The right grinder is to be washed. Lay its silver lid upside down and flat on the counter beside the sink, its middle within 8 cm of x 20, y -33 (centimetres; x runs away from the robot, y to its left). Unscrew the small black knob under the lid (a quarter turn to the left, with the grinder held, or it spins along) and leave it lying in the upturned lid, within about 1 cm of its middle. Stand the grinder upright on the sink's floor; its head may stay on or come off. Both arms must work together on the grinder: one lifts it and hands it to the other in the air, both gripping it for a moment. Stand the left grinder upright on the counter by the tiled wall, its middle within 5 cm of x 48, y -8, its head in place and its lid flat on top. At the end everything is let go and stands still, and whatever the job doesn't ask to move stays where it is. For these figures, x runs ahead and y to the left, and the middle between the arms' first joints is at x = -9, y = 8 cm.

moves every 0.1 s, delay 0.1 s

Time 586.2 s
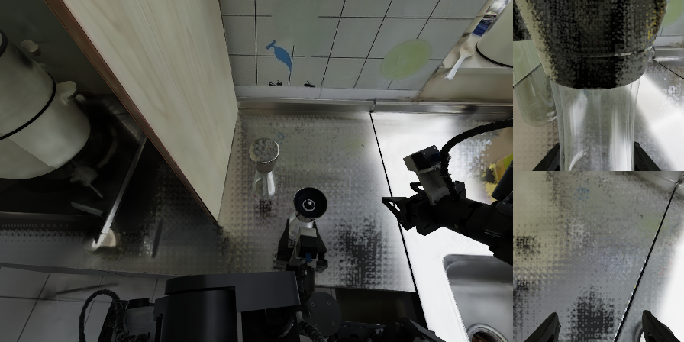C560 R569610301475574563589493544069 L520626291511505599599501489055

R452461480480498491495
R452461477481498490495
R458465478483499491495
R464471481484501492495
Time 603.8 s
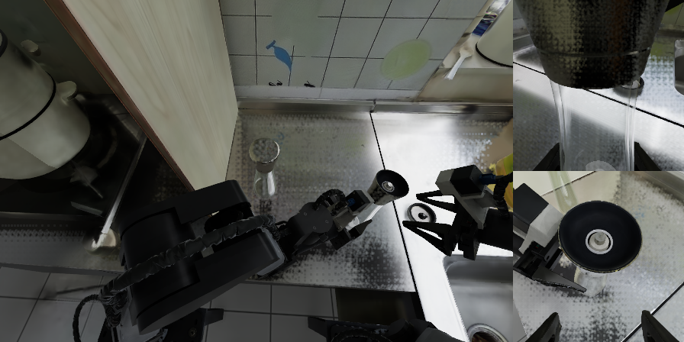C560 R570604289437560549563502578069 L557626297589523540542498409055

R496485503506498505500 L516454503508507485490
R497487502505499504500 L512454503509505485490
R498489501504500503500 L511454504509503485490
R498489501504501503500 L510454504509502484490
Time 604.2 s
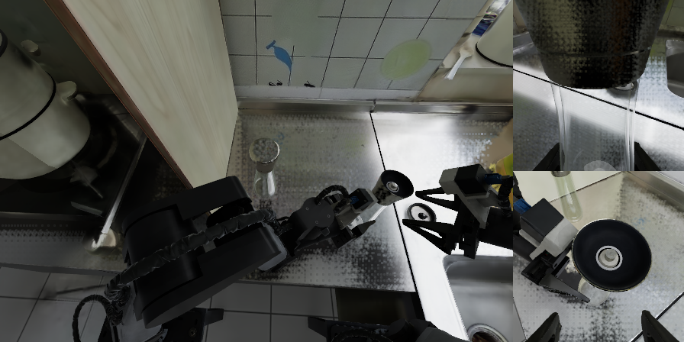C560 R569602289434557549561501579069 L559626297591523536537497407055

R499490501503501502500 L510454504509502484490
R499491501503501502500 L509455505508501485490
R500494501 L508457505508501485490
R500496500 L505461504508500486490
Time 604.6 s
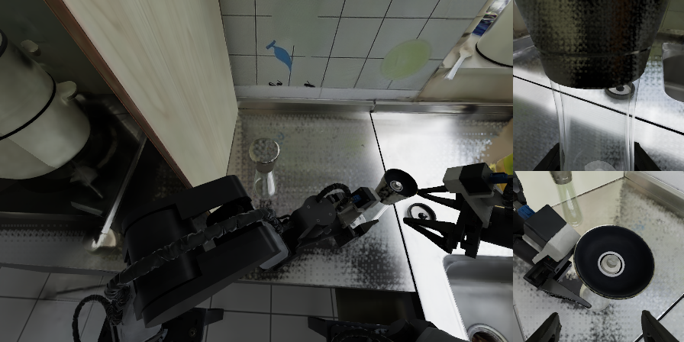C560 R569600290433554551561501579069 L560624297592521534535497406055

L503466503507500488490
L502471502506500490490
L502477501504500492490
L501481501503499494490
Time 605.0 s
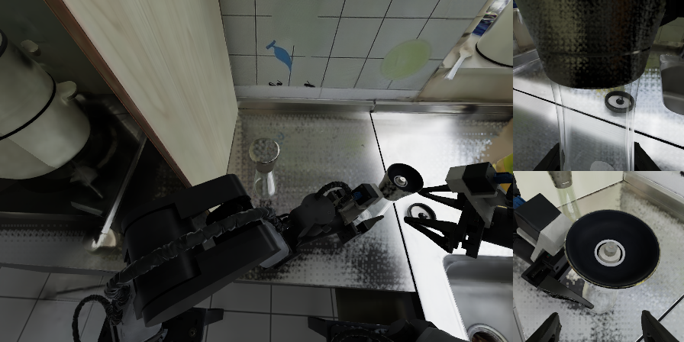C560 R569600290433553552561501579069 L561619298593513534535499406055

L501486501502499495490
L500490501501499497490
L500493500
L500496500
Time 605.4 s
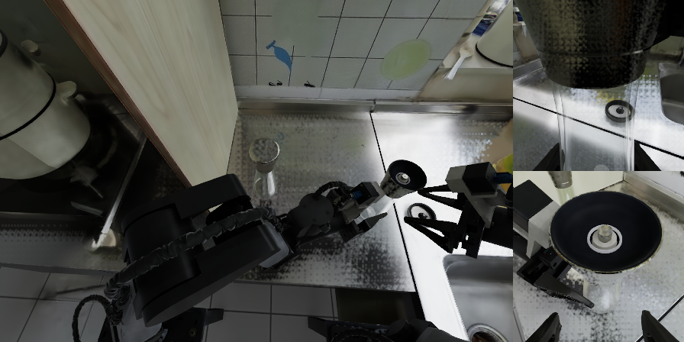C560 R569600290433553552561501579069 L562616298593508535535499406055

hold
hold
L500503500
L500503499
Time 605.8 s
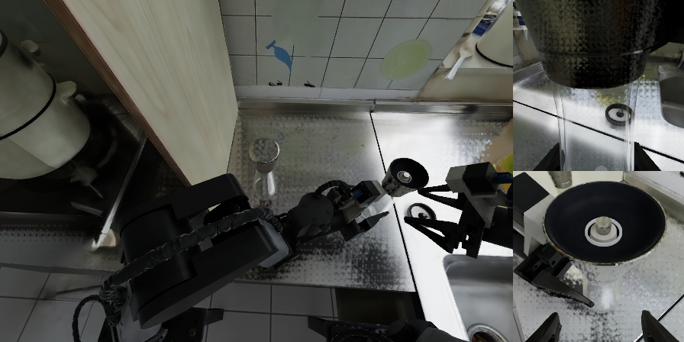C560 R569599290433553552561500579069 L562614298593507535535500406055

L500503499
L500503499
L500502500
L500502500
L500503500
L500502499
R492503508 L500502499
R485505514 L500502500
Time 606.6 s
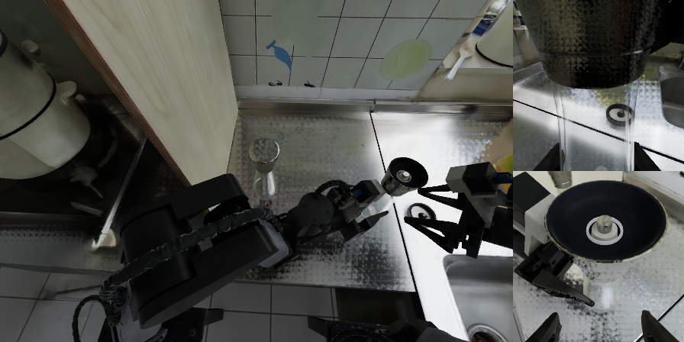C560 R569599290433553552562500579069 L562614298593507535535499406055

R481507518 L500502500
R482509517 L500502500
R489508514499503503500
R491506512499503503500
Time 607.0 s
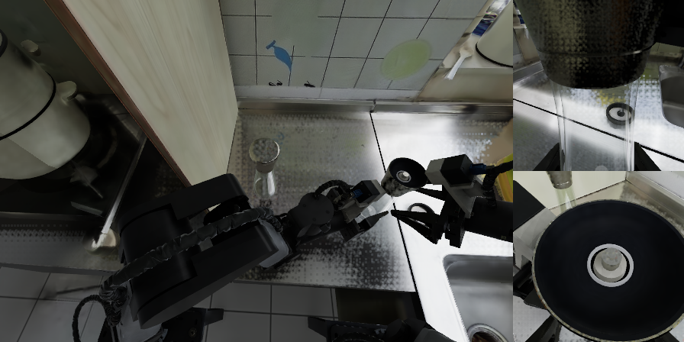C560 R564600294434555551560498580069 L561615298593508535535499406055

R491504510499502503500
R489504509500501503500
R489504508500501503500
R490504507500501503500
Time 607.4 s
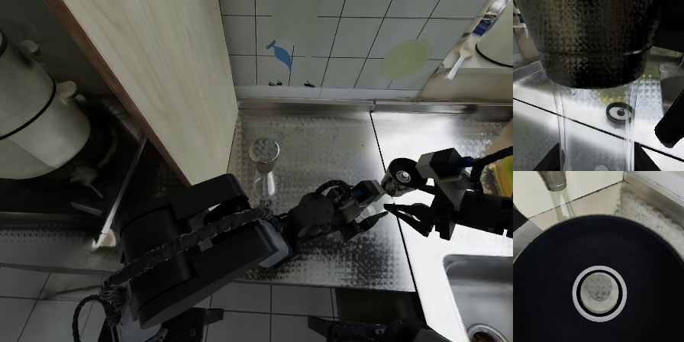C560 R562601297435556551561499579069 L561615298593508535535499406055

R491503507
R491503507
R491504505
R492504504
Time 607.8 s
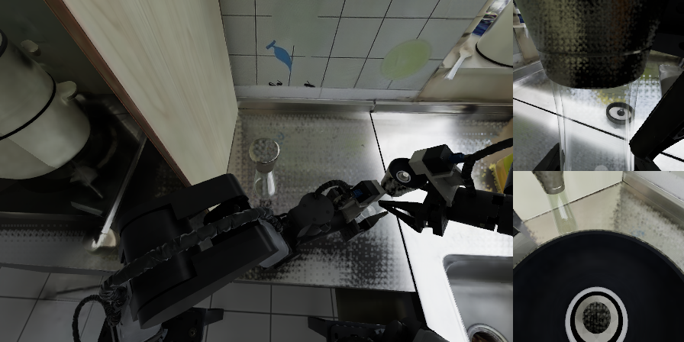C560 R560601298435555552561499579069 L561615298593508535535499406055

R494504502500500503492
R495503501500500503492
R495503500500500503484
R495503500500500502484
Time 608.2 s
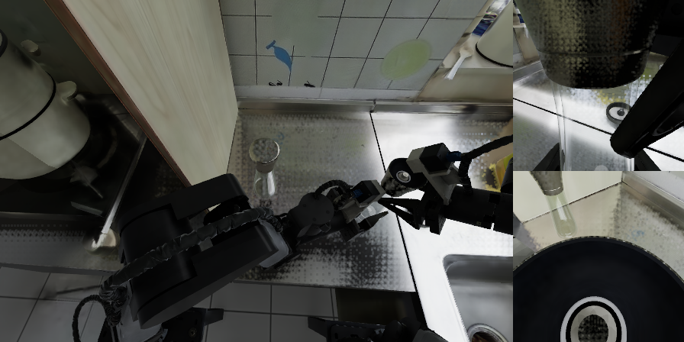C560 R560601299435555552562499579059 L561615298593508535535499406055

R495503500500500502484
R496502501501500501484
R498501502501500501484
R498501502501499501492
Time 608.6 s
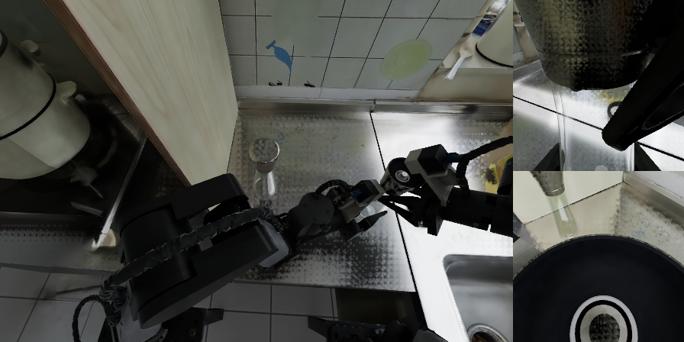C560 R559602299434555552562500578045 L561615299593509536536499407055

R498500501500499501492
R499500501500500501492
hold
hold
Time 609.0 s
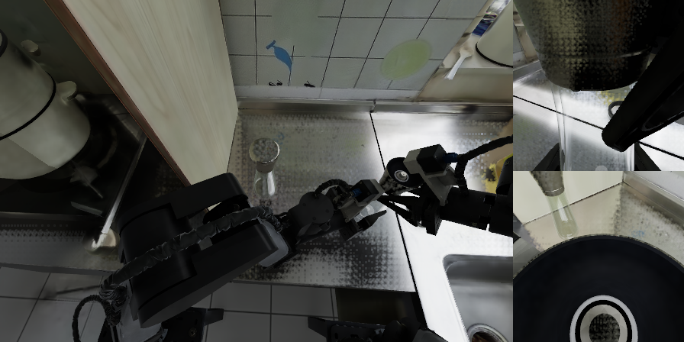C560 R559602299434555552562500578045 L561615299593509536536499407055

L500498499
L500498499
L500498499
hold
L500498499
L500498499
L500498499
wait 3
L500498499501501499529
L500498499501501499529
L500499499501501500525
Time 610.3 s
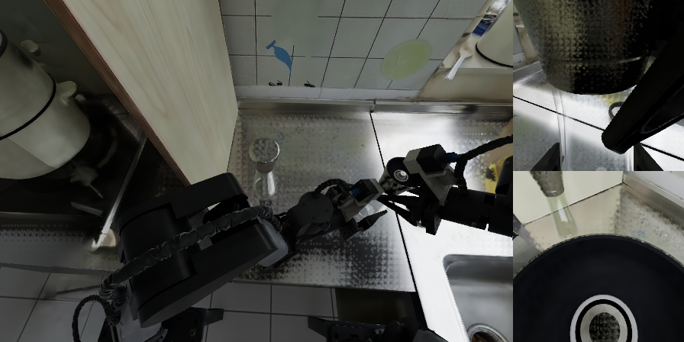C560 R559603299434554552562501578045 L561612299593505536536500407070

R500496501 L500517499497501506500
R501496501 L500526499496500509500
R501496500 L500526500496500509500
R501496500 L490522497496500509500
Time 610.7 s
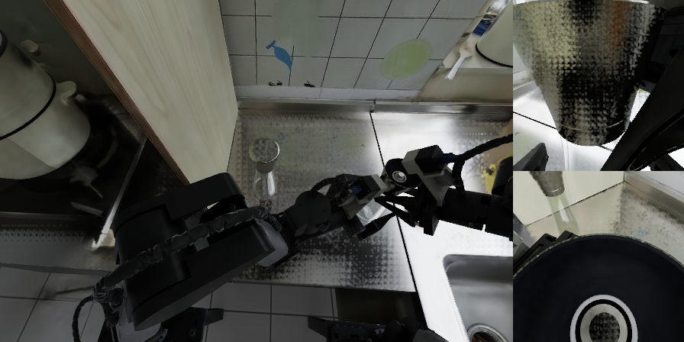C560 R558603299433554551562503578045 L562608299593500536536500407082

R501496501 L481518494496500508500
R511496496502503498490 L468511489496499508500
R522496490502508498490 L461502487497499507500
R522496490502508499490 L468499490498499505500
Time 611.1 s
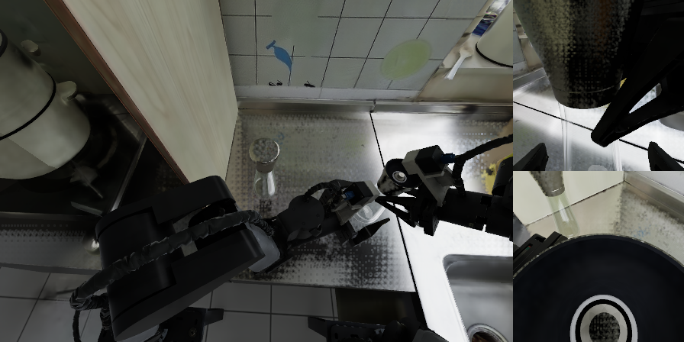C560 R560603299434554552563502577045 L556610295594504535535500406082

R527497486502510499490 L471499493497499507500
R529498482501511499490 L470503495495497511500
R533499480500513500490 L468506494493497514500
R535498479501514500490 L467506494493496515500
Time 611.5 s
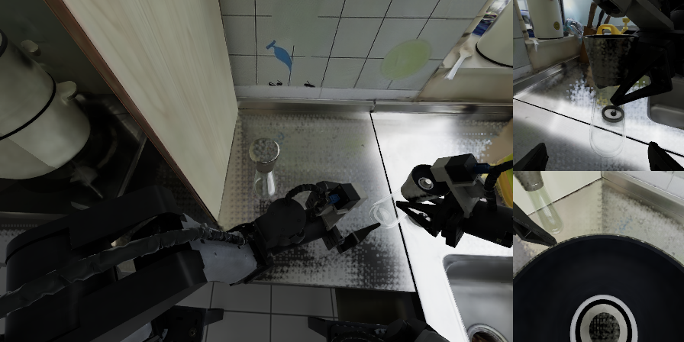C560 R570602295443554562574501567045 L548602291594505535535499406082

R534498478500513500490 L467513494492495517500
R533498479500513500490 L467523495491495519500
R534498480500513500490 L466527495490495520500
R536499480500513501490 L465528495490494521500
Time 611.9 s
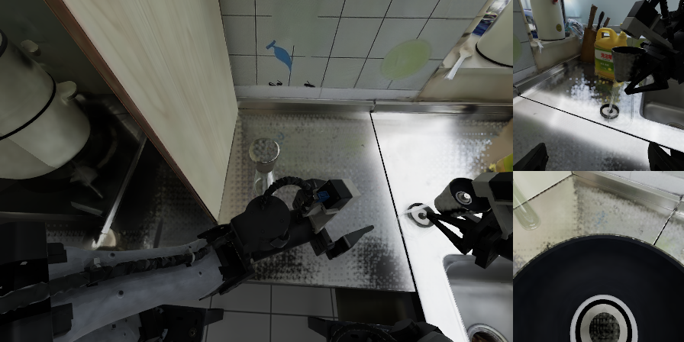C560 R582602288456554571585499553045 L540594287593510535535499406082

R535500480500513501490 L465529495490494520500
R536500480500513501490 L465529495491494520500
R535500480499514502490 L464531495491494521500
R535500481499514502490 L465532495491494521500
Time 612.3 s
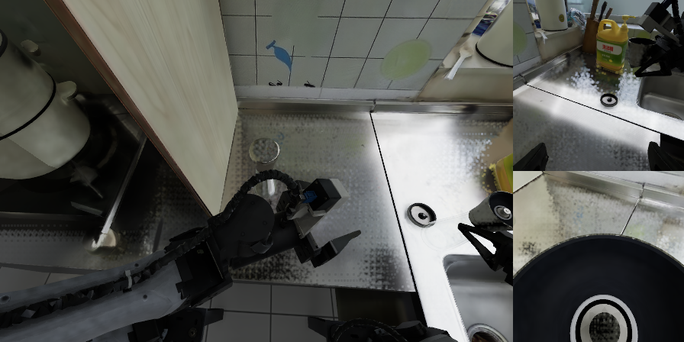C560 R595602282469554578593498538045 L533591284591518537538498407082

R536500480499514502490 L464530495491494520500
R538501480500515502490 L464528495491494520500
R539501480500515502490 L465526495491494519500
R540501480500516502490 L465521495492494519500
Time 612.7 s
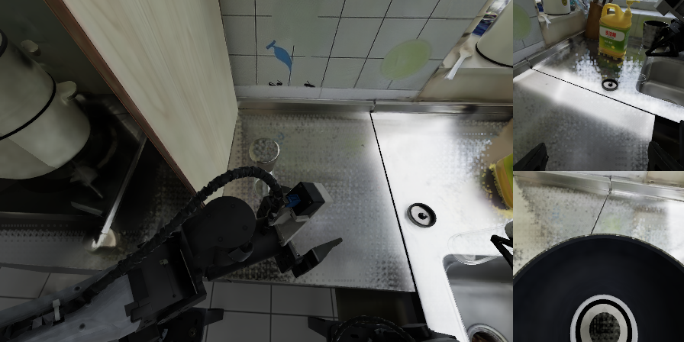C560 R607602275482554582597498522045 L524590281588529538540497408082

R541500481500516502490 L465516495492494518500
R541500481500516502490 L466513495493494517500
R543501481500517502490 L464512494493493517500
R544501480501518502490 L462513493492493518500
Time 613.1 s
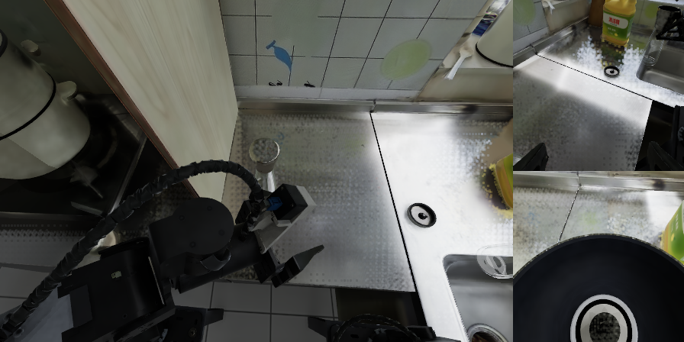C560 R619602269496554584600498506045 L516588277584537539543497410082

R543501480501518502490 L462512493492494518500
R545502479501518502490 L461511491492494518500
R547504479501518501490 L459511490492494518500
R547505479501518501490 L459512490491494518500
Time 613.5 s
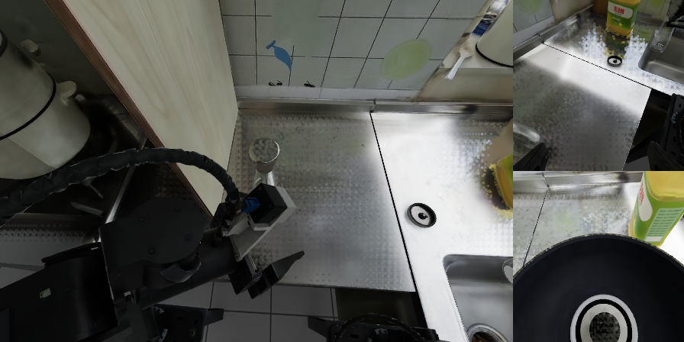C560 R630602263510554584599500489045 L507584274580545540546497411082

R547511478500518500490 L457510489491494519500
R548515478500518499490 L456509488491494519500
R549519477499518499490 L456509487491494519500
R546527477499517499490 L454509486491494520500
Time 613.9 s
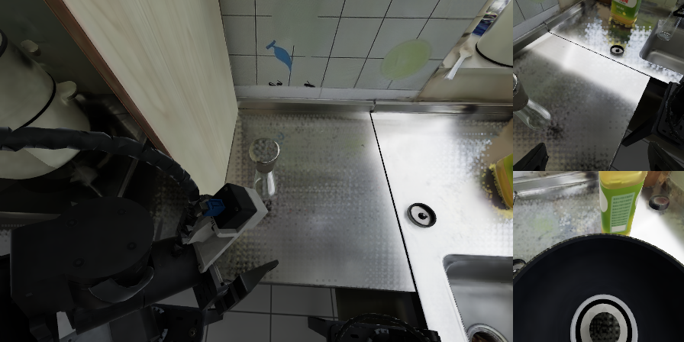C560 R640605259521553582597502475045 L498579271576551540548497412082

R541535477498516499490 L453507485491494520500
R537540478498515499490 L452506484491494520500
R532546480497513499490 L452505483490494520500
R530547481497512498490 L451504483490493521500
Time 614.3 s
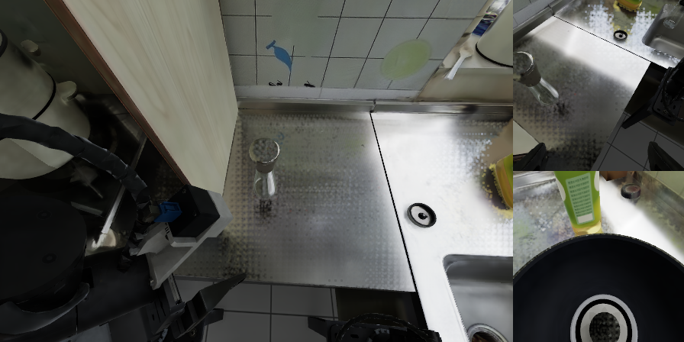C560 R651614254532552579592504461045 L487573265569561539551498414082

R528547482497511496490 L451503483490493522500
R526547483497510496490 L463511488491494520500
R525547483497510495490 L475520493491496517500
R525547484496509495490 L483525497493497515500
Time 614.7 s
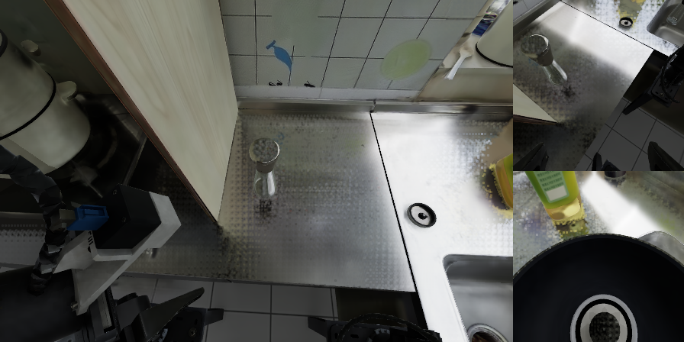C560 R656629251537552577589506454045 L477567261562568540554499416082

R521547485496508495490 L489521499494498512500
R518548486496507495490 L492517500495498510500
R514545487496506495490 L493516500496498510500
R512534488496506495490 L494513500497499508500
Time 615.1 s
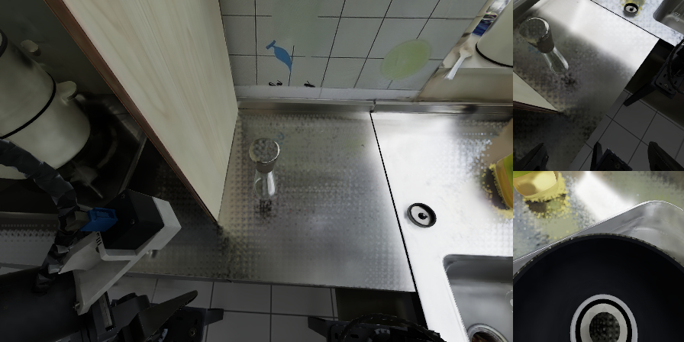C560 R660643250540552576587506450045 L474570261557573538556499417082

R510528489496505495490 L495509500498499505500
R510524490496504495490 L496505500
R509525491496504495490 L498503500
R507525491496504497490
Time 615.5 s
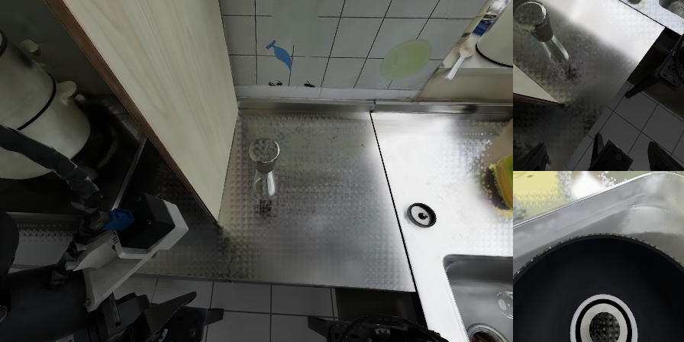C560 R660651249541552575586505449045 L473572260553577537557500418082

R507521491496504496490
R508515491496504496490
R508514491496504496490
R507515491496503497490
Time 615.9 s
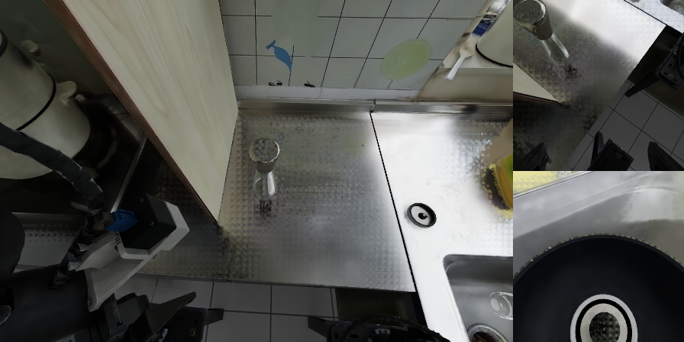C560 R661656249542551575586504449045 L473573260552577536557500418082

R506516491496503498490
R506517491496503498490
R508514491496503497490
R510510491496503496490
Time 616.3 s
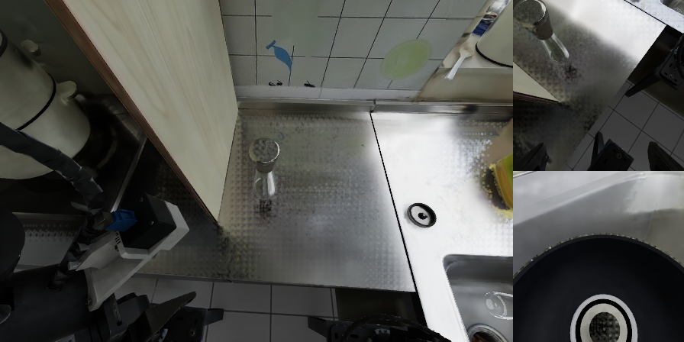C560 R660659249541552575586506449045 L473573260552577536557500418082

R509509491496504496490
R507509491496504497490
R506509491496504497490
R505509491496504498490
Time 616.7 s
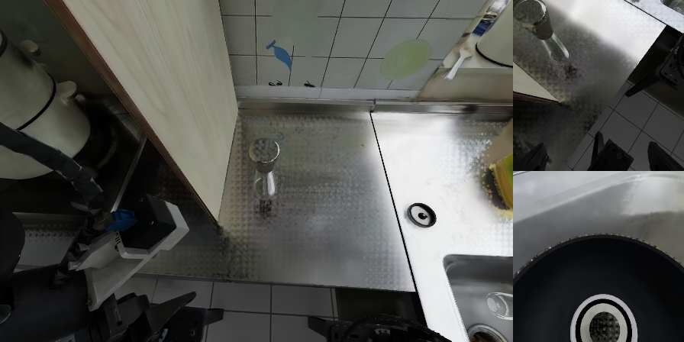C560 R661659249543551575586503449045 L473573260552577536557500418082

R504509492497503499490
R501508494497503501490
R499508496497502502490
R498508497498502503490
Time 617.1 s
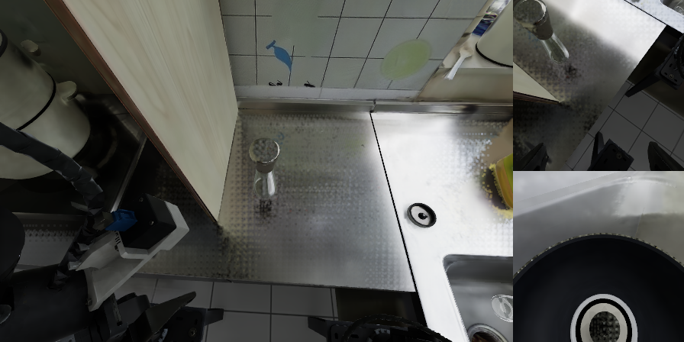C560 R663659248546550574585500448045 L473573260552577536557500418082

R497508497498501503490
R497508497498501503490
R497508498498501503490
R497507498498501503490
R497507498499501503490
R497507498499501503490
R497507498
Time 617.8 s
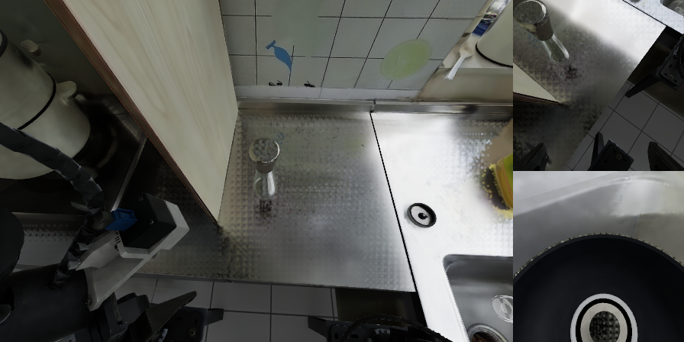C560 R663659248546550573585500447045 L473573260553577537557500418082

R496506499
R496506499
R496506499
R496506499
R496506499
R496506499
R496506499
R498503499499501501514
R500501499499500500500
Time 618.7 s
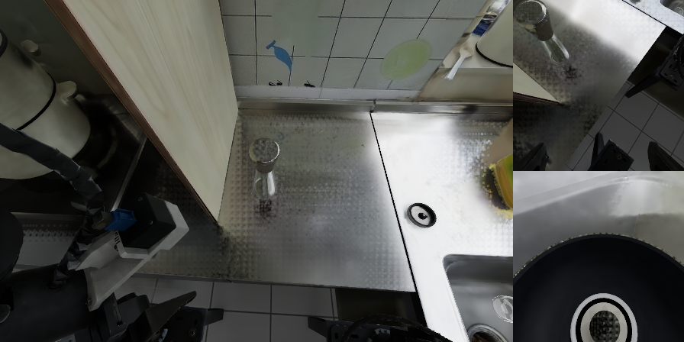C560 R663659247546551573585499447046 L473573260553577537557500418082

R500499500500500500536
R503488504503497496527
R505481507504496494514
R506480507504496493500
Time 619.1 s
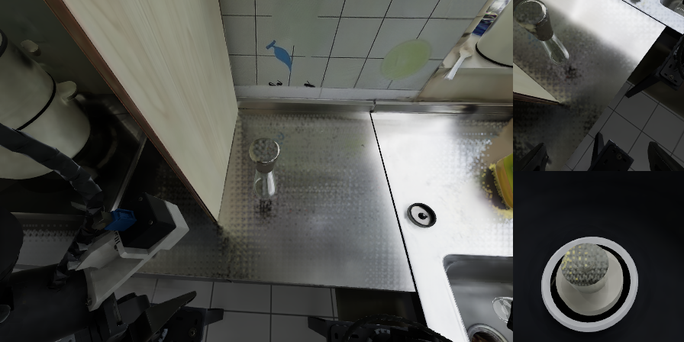C560 R662664245545557569583503444084 L473573260553577537557500418082

R506480508504496493500
R506480508504496493500
R500473498504496493500
R493467487504496493500
R487449479504497494500
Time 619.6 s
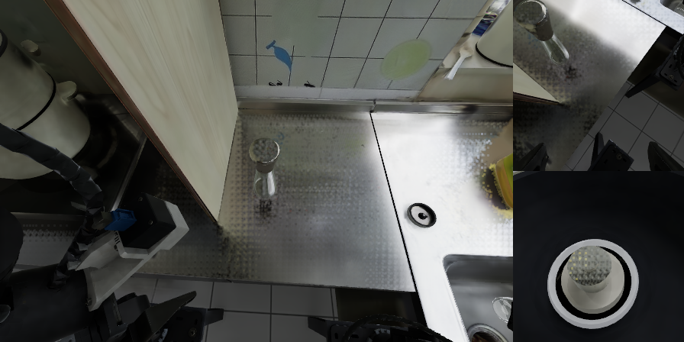C560 R661663245545556570583502444084 L473573260553577537557500418082

R484435477503497496500
R488424490503496497500
R490421502503495498500
R486424510503495501500
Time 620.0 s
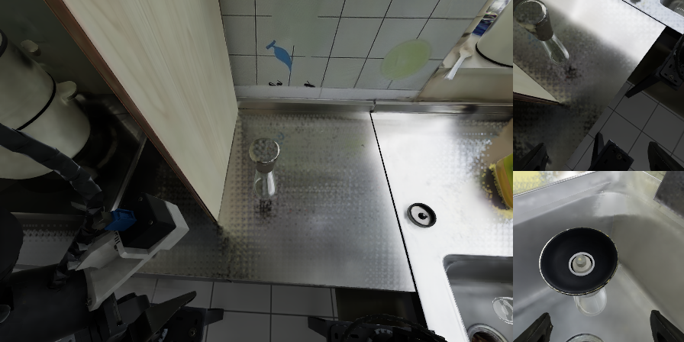C560 R660645236549553569582497443084 L473573260553577537557500418082

R484426514503495503500
R474443521501494504500
R466460528499493505500
R458477532498492506500
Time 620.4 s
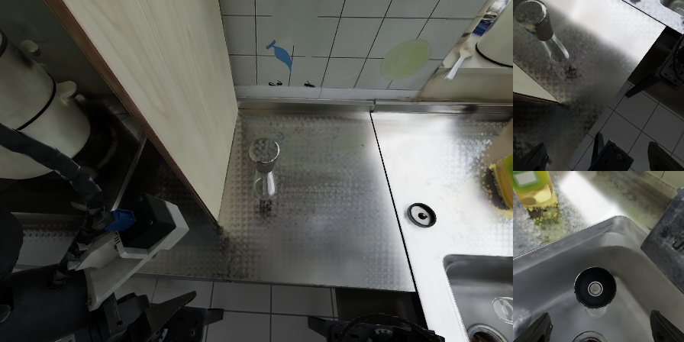C560 R657624238548554570584495446084 L473573260553577537557500418082

R453491532497492508500
R454495530496492507500
R456495529495492505500
R468495521496494503500
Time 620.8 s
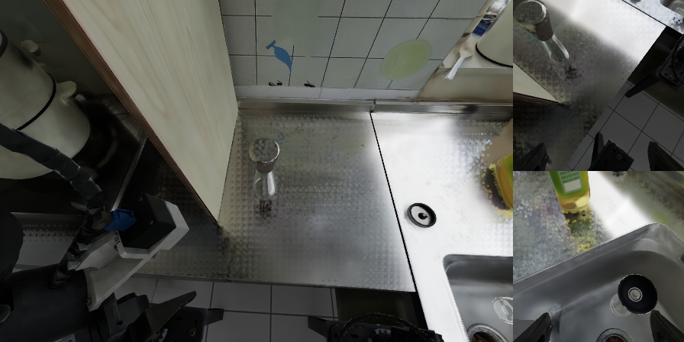C560 R645620246540558571588499452084 L473573260553577537557500418082

R469495521496494502500
R467495522496494502500
R460495527496493503500
R469494520498495502500
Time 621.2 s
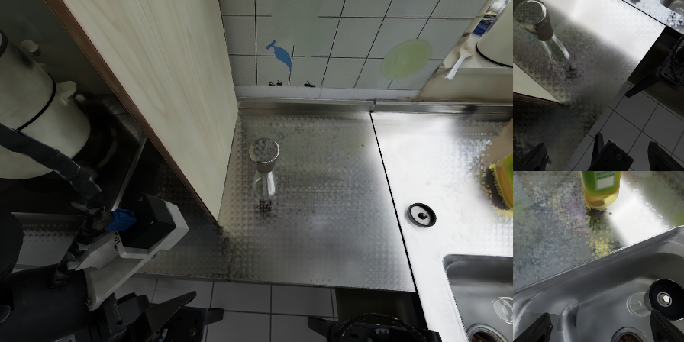C560 R634619254532562571592499460084 L473573260553577537557500418082

R470494519498495502500
R467496521498495504500
R459496527498493504500
R468495519499496504500
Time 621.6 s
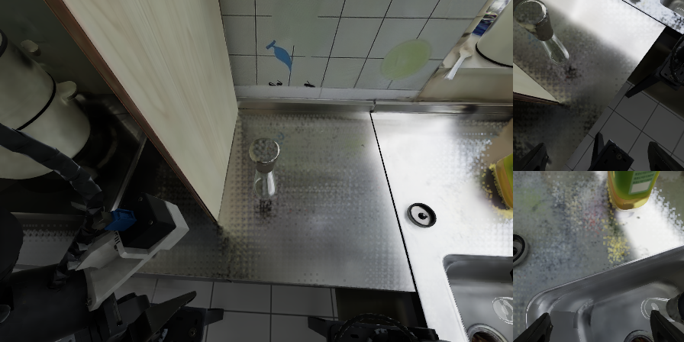C560 R625617261527565572594497467084 L473573260553577537557500418082

R469496517499496504500
R466498518500496504500
R458498524500493504500
R467498517500496504500
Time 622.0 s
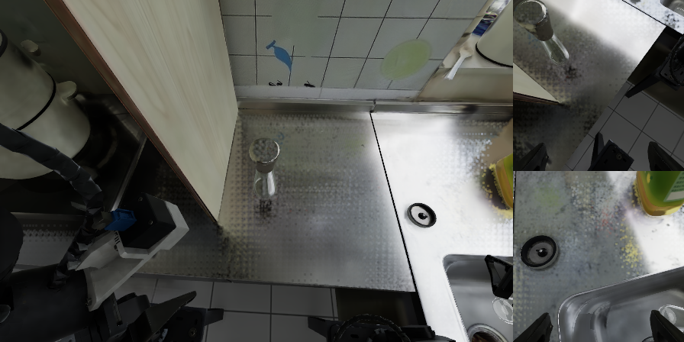C560 R615616267521566572597498474084 L473573260553577537557500418082

R469497516500496504496
R466498517500495504500
R457498521500493504500
R468498515500496504500
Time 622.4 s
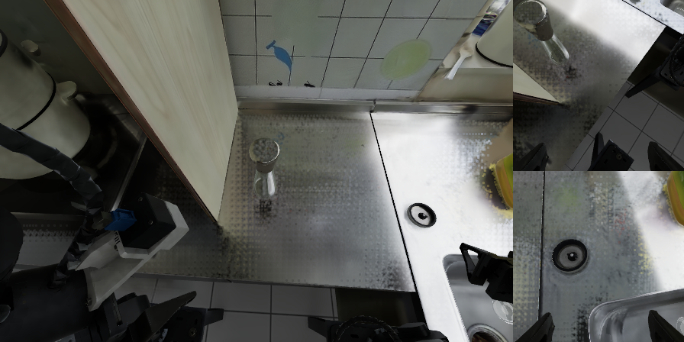C560 R605615274514566574598499483080 L473573260553577537557500418082

R469498513501496504500
R466500514501495505500
R457499518501492504500
R468498512501495503500
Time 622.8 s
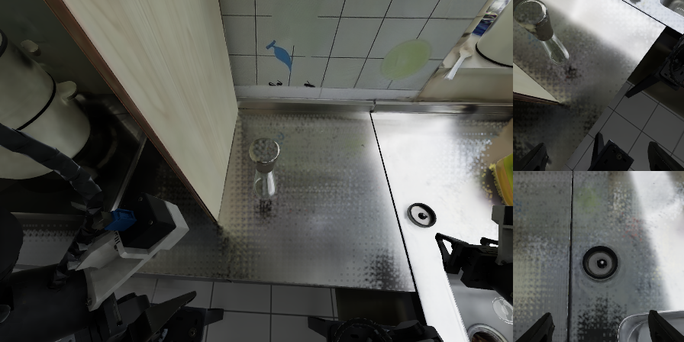C560 R594614279506566575600500492080 L473573260553577537557500418082

R470498511501496504500
R467499511501495505500
R458498515502492504500
R470498510502495503500
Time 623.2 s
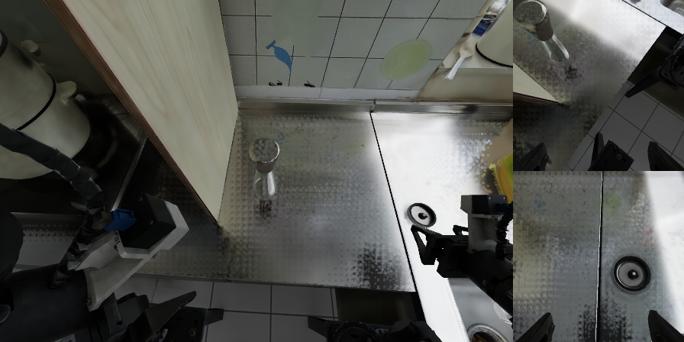C560 R583613283498565576600501502080 L473573260553577537557500418082

R472497510503496503500
R470496511503495503500
R461494515504491503500
R473494511504495503500
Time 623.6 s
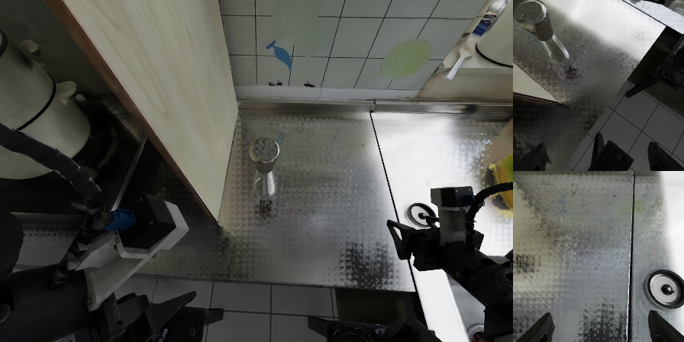C560 R571613287488564576599504513080 L473573260553577537557500418082

R475491512505496503500
R472490513506496503500
R462489515507492503500
R475490512506496502500
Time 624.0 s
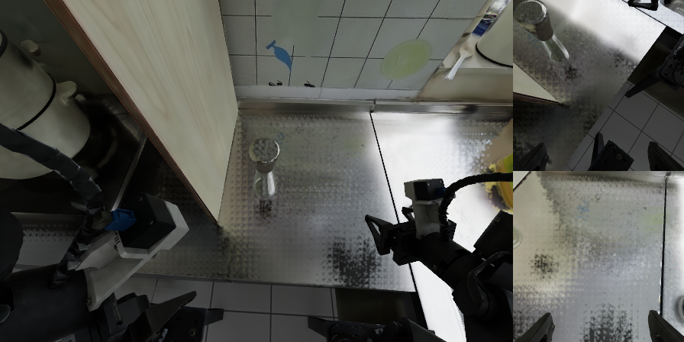C560 R559611290477561576597505524080 L473573260553577537557500418082

R477488513507497502495
R474486515508496502495
R463485516509493503500
R475486513508497503500
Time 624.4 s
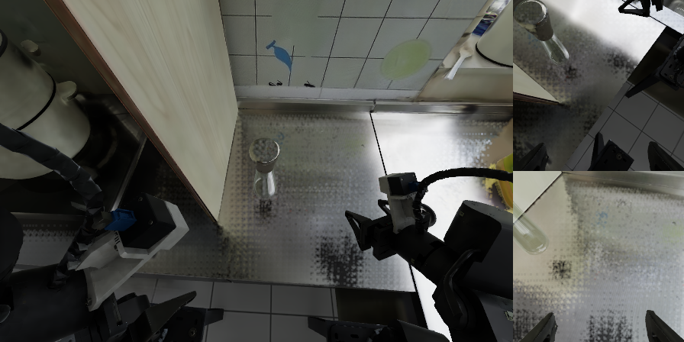C560 R549609292468558575594506535076 L473573260553577537557500418082

R477485514508498503500
R474484516509498503500
R463483516510495503500
R474485514509498503500
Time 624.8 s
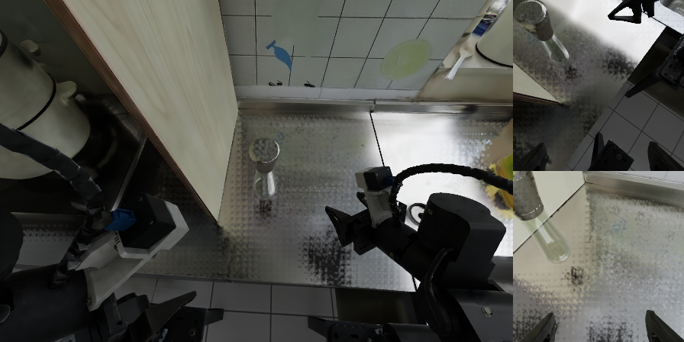C560 R538607295460554574590506544076 L473573260553577537557500418082

R475484515510500503500
R472483516510500503500
R463483515511498503500
R473483514510500503500
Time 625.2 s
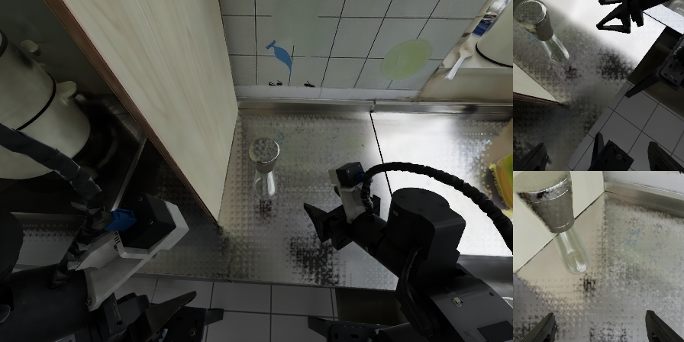C560 R527606297454551573586504551076 L473573260553577537557500418082

R479481515511502504500
R482480514511503504500
R481480512511502504500
R482481511510501504500
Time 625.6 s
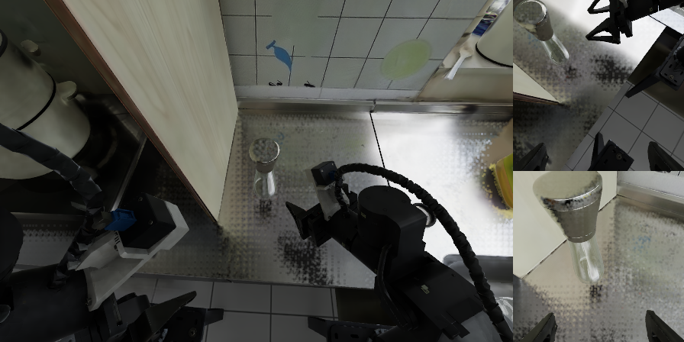C560 R519607298452550572584502554076 L473573260553577537557500418082

R486481511509502505500
R488481510509502505500
R489480509509502505500
R489480508508502505500
